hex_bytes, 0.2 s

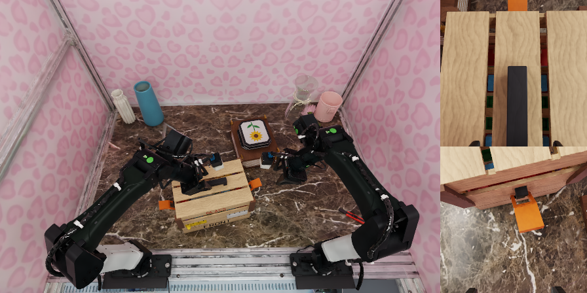R 177 732 372, -47 88 -1, -1 0 100, 50. L -58 715 347, 57 81 14, 22 1 -97, 50. Camera 940, -2 83 55, 100 2 0

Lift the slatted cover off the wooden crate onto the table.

8047FC8018078047FF7337F38018537EB806813741
